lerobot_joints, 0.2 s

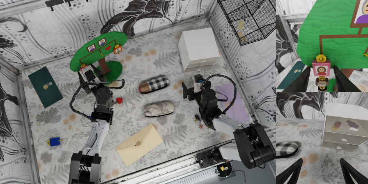R joints 3 85 20 40 6 -1, 372 -303 80, 90 -6 -43, -4 -100 6, 92. L joints -26 109 67 40 -41 -2, 523 176 245, 96 27 -1, 27 -96 -2, 56. Camera 116 69 1112, 27 -9 -96, -31 -95 0
{"right_j1.pos": 2.7, "right_j2.pos": 85.4, "right_j3.pos": 20.3, "right_j4.pos": 39.6, "right_j5.pos": 5.5, "right_j6.pos": -1.2, "right_grip.pos": 100, "left_j1.pos": -26.1, "left_j2.pos": 109.1, "left_j3.pos": 67.0, "left_j4.pos": 39.6, "left_j5.pos": -41.0, "left_j6.pos": -1.5, "left_grip.pos": 61}

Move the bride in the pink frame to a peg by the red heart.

{"right_j1.pos": 2.7, "right_j2.pos": 85.4, "right_j3.pos": 20.3, "right_j4.pos": 39.6, "right_j5.pos": 5.5, "right_j6.pos": -1.2, "right_grip.pos": 100, "left_j1.pos": -26.1, "left_j2.pos": 109.2, "left_j3.pos": 67.0, "left_j4.pos": 39.8, "left_j5.pos": -41.0, "left_j6.pos": -1.5, "left_grip.pos": 15}
